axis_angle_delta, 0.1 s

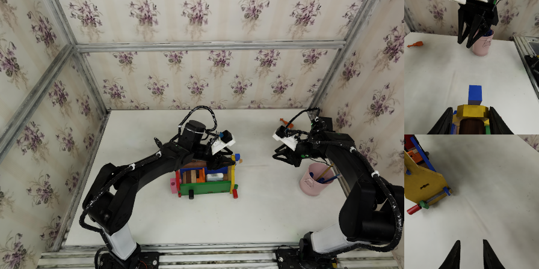R 338 -246 166, 37 61 -70, 85 -53 -1, 26. L 306 -56 193, 7 -91 -42, -99 -10 6, 44. Camera -149 59 875, 64 -2 -77, -2 -100 0

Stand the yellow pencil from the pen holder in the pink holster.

right position: -0.3 -2.4 1.1; rotation: -0.04 -0.03 -1.00 14.0; gripper: 2.6
left position: -0.1 2.7 3.5; rotation: -0.52 -0.81 -0.29 4.8; gripper: 4.4
